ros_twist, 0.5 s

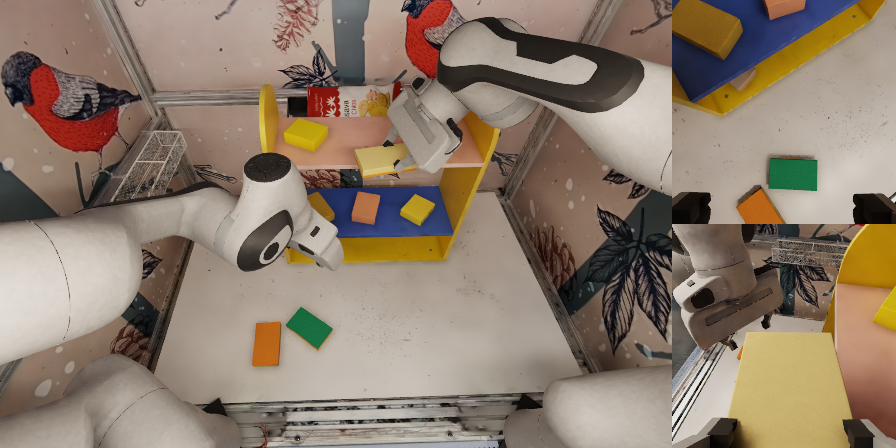R 457 -47 466, -14 63 -77, 98 21 0, 57. L 328 146 304, 14 -10 -98, -56 -83 0, 78. Camera -88 73 894, 64 0 -77, -1 -100 -1

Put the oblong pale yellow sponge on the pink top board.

right_twist: {linear: {x: 0.123, y: 0.006, z: 0.004}, angular: {x: 0.00, y: -0.01, z: -0.22}}
right_gripper: {position: 0.054}
left_twist: {linear: {x: 0.000, y: 0.000, z: 0.000}, angular: {x: 0.00, y: 0.00, z: 0.00}}
left_gripper: {position: 0.078}
